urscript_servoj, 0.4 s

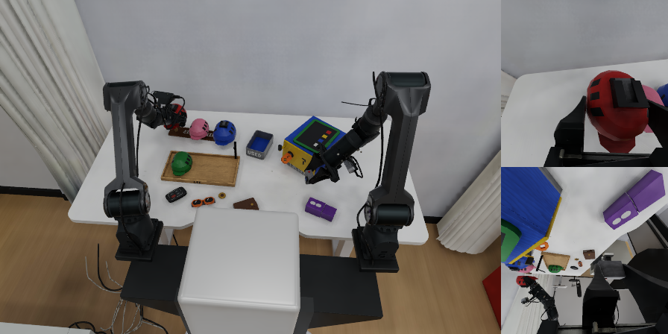R joints -1 116 -44 57 48 28, 246 -167 144, -14 61 -78, -97 -23 -1, 38. L joints 11 143 -80 34 -22 -20, 565 342 97, 77 -11 -63, -15 -99 -1, 87. Camera -478 -11 983, 67 3 -74, 5 -100 0
servoj([-0.0094, 2.0302, -0.7660, 0.9936, 0.8295, 0.4896]) # right
rq_move(159) # right
servoj([0.1850, 2.4908, -1.3881, 0.5997, -0.3813, -0.3537]) # left
rq_move(33) # left

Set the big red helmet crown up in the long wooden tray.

servoj([-0.0081, 2.0622, -0.7888, 0.9878, 0.8308, 0.4794]) # right
rq_move(255) # right
servoj([0.1525, 2.2995, -1.2045, 0.5377, -0.4603, -0.2980]) # left
rq_move(137) # left
